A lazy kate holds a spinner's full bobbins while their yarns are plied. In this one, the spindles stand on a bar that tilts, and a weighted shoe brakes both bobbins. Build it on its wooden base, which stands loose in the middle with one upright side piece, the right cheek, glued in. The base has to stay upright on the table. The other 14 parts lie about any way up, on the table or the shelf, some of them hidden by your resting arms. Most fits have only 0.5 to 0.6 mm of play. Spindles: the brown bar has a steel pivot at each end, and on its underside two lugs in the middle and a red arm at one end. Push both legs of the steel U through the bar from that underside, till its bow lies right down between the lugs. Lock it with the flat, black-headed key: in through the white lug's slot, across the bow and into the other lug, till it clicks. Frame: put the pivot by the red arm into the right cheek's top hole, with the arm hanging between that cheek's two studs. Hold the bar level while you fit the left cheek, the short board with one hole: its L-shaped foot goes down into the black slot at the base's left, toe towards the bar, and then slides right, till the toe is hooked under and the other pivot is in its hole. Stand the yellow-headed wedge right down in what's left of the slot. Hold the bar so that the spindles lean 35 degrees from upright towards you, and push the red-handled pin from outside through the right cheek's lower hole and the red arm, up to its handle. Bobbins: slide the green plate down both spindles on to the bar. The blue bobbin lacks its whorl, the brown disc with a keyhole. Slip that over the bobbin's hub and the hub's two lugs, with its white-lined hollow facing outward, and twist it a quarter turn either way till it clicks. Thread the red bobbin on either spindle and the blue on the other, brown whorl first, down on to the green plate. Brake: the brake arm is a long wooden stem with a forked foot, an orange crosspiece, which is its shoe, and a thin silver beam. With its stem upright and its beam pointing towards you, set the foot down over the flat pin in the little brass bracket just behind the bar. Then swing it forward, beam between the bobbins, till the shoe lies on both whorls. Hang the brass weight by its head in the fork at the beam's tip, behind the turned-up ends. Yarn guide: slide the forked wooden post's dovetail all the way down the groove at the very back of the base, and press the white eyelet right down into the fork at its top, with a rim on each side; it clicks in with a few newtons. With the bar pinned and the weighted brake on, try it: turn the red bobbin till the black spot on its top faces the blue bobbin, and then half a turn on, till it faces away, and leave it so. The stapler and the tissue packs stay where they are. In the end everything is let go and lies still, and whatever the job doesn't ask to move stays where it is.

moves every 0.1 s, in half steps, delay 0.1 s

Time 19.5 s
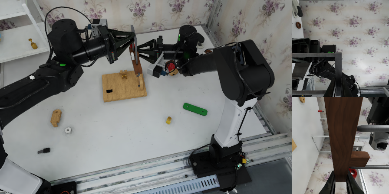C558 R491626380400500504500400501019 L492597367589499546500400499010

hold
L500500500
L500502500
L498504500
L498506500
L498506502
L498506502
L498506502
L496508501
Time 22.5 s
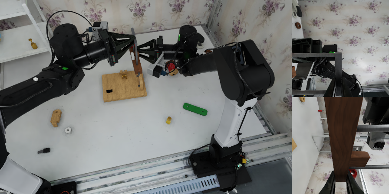C558 R491627380400500505500400501019 L492600367589498545499400497010

L498510502
L498504502
L496498499
L498498500
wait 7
L498498502498500498514
L498498502498498498507
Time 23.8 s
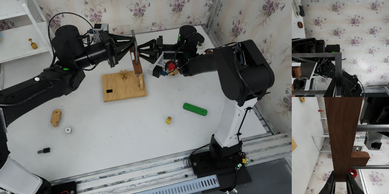C558 R491627380400500505500400501019 L492602367589499545500400499011

L498498502
L500494500
L502500498
L502506498
L502512498
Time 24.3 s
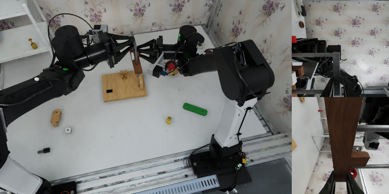C558 R491627380400500505500400501019 L492603367589500546499400501017

L504512499
L505514497507498497500
L507518493506496499500
L507522493504492499500
L507518495504488499500
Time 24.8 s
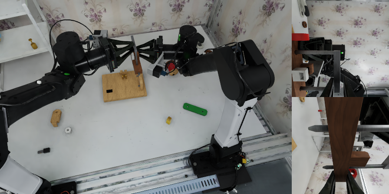C558 R491627380400500505500400501019 L491609367588501548500400503017

L507514493507488497500
L508508491509488498500
L506502491511486498500
L504500491511486498500
L503498493511490496500
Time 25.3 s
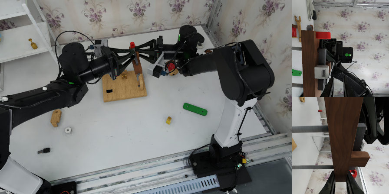C558 R491627380400500505500400501019 L491615366585503553501400505017

L503496496513492496500
L504496499511496496500
L507502497511498498500
L509512498509500498500
L511522498
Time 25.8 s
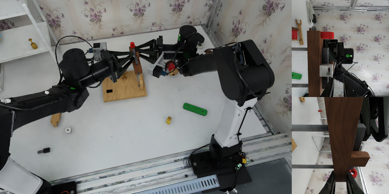C558 R491627380400500505500400501019 L490616365583501556499400502017

L503520496
L495516495
L495506495
L496500491
L492496490
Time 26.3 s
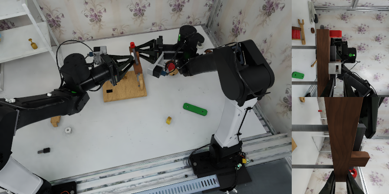C558 R491627380400500505500400501019 L490620364582501557499400502017

L490494490
L488488489
L486488487
L488486488
L492484488506500499500
